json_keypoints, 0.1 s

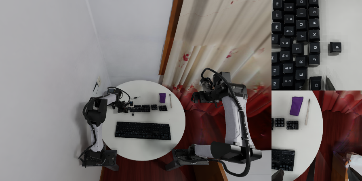R 275 -347 319, 46 2 -89, 3 -100 -1, 92. L 372 146 21, -2 -49 -87, -100 0 3, 22. Camera -127 53 883, 65 1 -76, -1 -100 -2
{"right": {"points": [219.4, -349.8, 425.4, 273.1, -291.2, 319.6, 276.8, -402.9, 318.6]}, "left": {"points": [374.6, 204.4, 125.8, 351.0, 145.6, 21.8, 392.4, 145.5, 20.7]}}

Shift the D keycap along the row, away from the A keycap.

{"right": {"points": [219.3, -349.8, 425.6, 273.2, -291.1, 319.8, 276.9, -402.8, 318.9]}, "left": {"points": [374.6, 204.4, 125.8, 353.4, 145.6, 21.7, 390.0, 145.5, 20.8]}}
